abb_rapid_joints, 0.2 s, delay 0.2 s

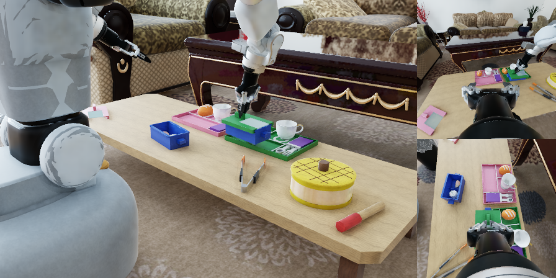R joints 39 75 -104 52 65 -16 -47, 633 -99 296, 7 26 -96, 99 -12 4, 12. L joints 34 -11 13 -142 -93 20 -53, 451 183 472, 80 -18 -58, -22 -98 0, 100. Camera -434 -880 733, 70 61 -37, 66 -75 1
T_ROB_R: MoveAbsJ [38.6,75.5,-104.2,52.2,64.8,-15.9,-47.1], vmax, fine, tool0;
T_ROB_R: g_MoveTo 11.9;
T_ROB_L: MoveAbsJ [34.2,-11.1,12.9,-141.7,-93.3,19.6,-53.4], vmax, fine, tool0;
T_ROB_L: g_MoveTo 99.5;

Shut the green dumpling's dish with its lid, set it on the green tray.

T_ROB_R: MoveAbsJ [35.7,79.4,-105.4,40.9,62.1,-8.9,-53.8], vmax, fine, tool0;
T_ROB_R: g_MoveTo 0.0;
T_ROB_L: MoveAbsJ [34.1,-11.1,12.9,-141.7,-93.4,19.7,-53.4], vmax, fine, tool0;
T_ROB_L: g_MoveTo 100.4;
